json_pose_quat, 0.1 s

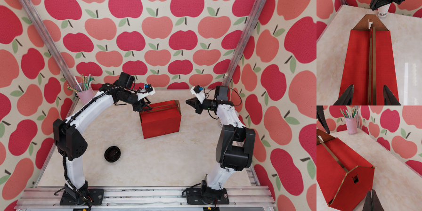R 429 -242 218, 49 79 -36, 85 -52 1, 0. L 389 -24 239, 16 -73 -66, -98 -22 1, 42. Camera -139 -82 861, 65 1 -76, -1 -100 -2
{"right": {"position": [0.429, -0.242, 0.218], "rotation": [0.274, -0.718, -0.404, -0.496], "gripper": 0.000}, "left": {"position": [0.389, -0.024, 0.239], "rotation": [0.260, 0.714, -0.568, 0.317], "gripper": 0.042}}

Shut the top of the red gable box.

{"right": {"rotation": [0.275, -0.719, -0.404, -0.495]}, "left": {"position": [0.390, -0.025, 0.230], "rotation": [0.257, 0.709, -0.574, 0.318], "gripper": 0.037}}
